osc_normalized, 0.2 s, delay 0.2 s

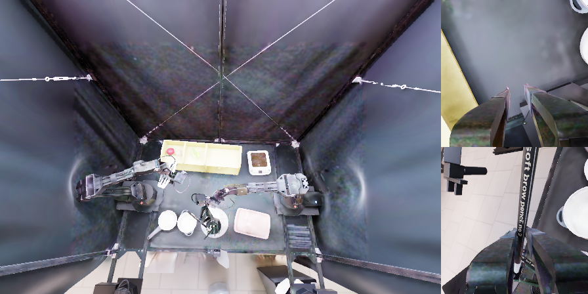R -162 88 260, -63 60 -49, 76 35 -55, 5. L 58 259 227, -7 -20 -98, -94 33 0, 14. Camera -216 3 1248, 44 -1 -90, 2 -100 2

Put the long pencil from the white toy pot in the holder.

[-0.006, -0.038, 0.002, 0.083, -0.045, 0.092, 1.00, 0.000, 0.000, 0.000, 0.000, 0.000, 0.000, 0.57]
